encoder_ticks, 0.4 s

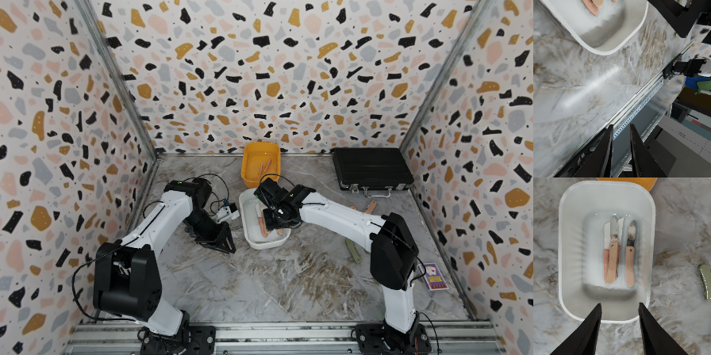R joints 50 115 98 -55 12 34, 324 21 117, 36 10 -93, 23 -97 -1, 48. L joints -10 90 70 -82 37 16, 206 166 155, -25 -57 -79, -30 -72 62, 22. Camera -126 67 871, 65 -1 -76, -1 -100 1
2612,3361,3165,1423,2181,2440,48,1934,3070,2848,1119,2466,2228,22

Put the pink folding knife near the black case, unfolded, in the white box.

2433,3087,2849,1562,2139,2159,49,1897,3166,2894,1063,2567,2261,22
